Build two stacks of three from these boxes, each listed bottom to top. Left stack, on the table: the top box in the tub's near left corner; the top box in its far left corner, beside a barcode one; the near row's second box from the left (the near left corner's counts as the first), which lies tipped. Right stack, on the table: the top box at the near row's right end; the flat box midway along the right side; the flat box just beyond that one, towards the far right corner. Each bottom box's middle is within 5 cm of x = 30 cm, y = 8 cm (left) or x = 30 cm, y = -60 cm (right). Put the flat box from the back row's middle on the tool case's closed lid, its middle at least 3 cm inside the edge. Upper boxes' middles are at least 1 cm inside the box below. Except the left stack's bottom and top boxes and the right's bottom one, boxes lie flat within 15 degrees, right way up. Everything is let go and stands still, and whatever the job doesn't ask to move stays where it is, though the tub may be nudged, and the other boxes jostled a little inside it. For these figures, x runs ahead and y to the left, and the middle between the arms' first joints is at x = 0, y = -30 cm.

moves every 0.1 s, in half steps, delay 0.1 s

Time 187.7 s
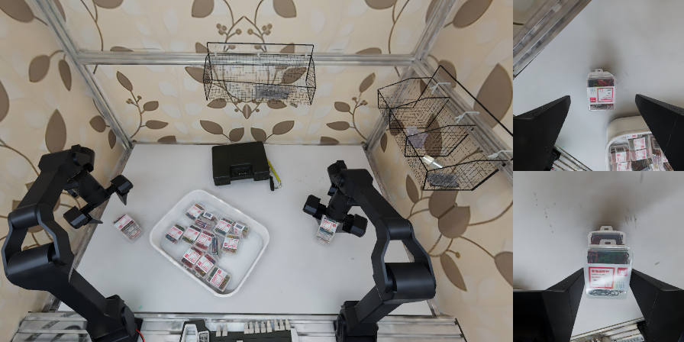C550 R557676343494600496590503456047 L381666348502600501560498580079

R502502509
R502504509
R504504507
R502504507
R502506507
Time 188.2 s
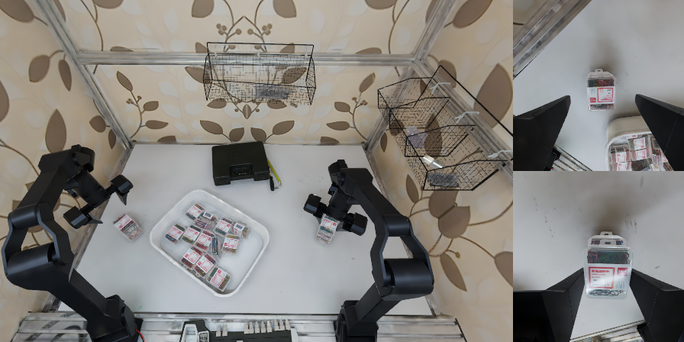C550 R558677344494600496590503456047 L381666348502600501560498580079

R501508504
R501508502501500502500
R500508500
R500508500
R499508502
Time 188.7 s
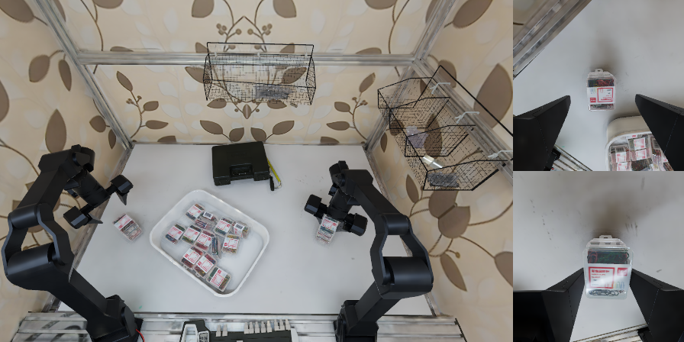C550 R558679345494600496589504455047 L381666348502600501560498580079

R499506502
R500508500
R500500500
R500500500
hold
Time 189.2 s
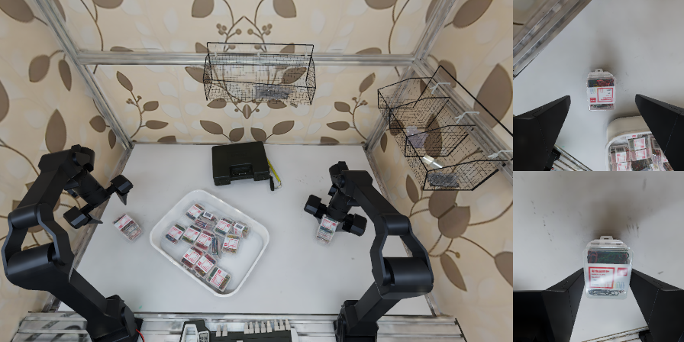C550 R558680345493600497589504456047 L381666348502600501560498580079

hold
hold
hold
R500502500500500500528
R500500500502500501528
R499490498500500500518
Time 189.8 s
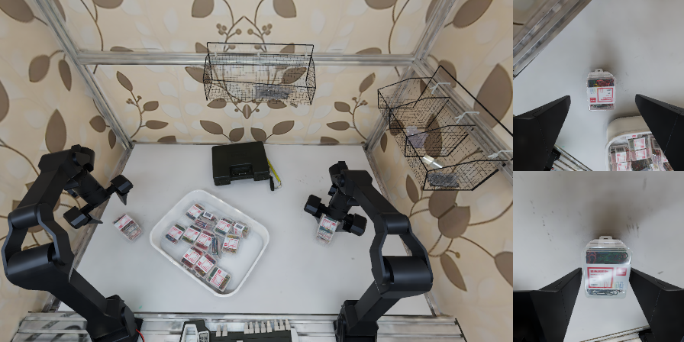C550 R558680345493600496590504456066 L381666348502600501560498580079

R500476500
R493458502504492501500
R487448503506486500500
R470454502508476500500
R461464500508472500500
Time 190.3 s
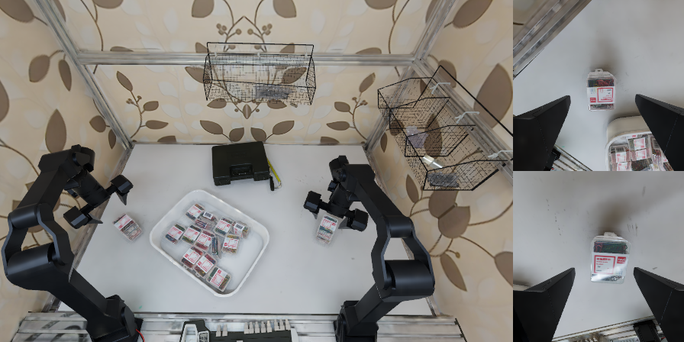C550 R556672346493600498592505462074 L381666348502600501560498580079

R473480501504482499500
R492490500
hold
hold
hold
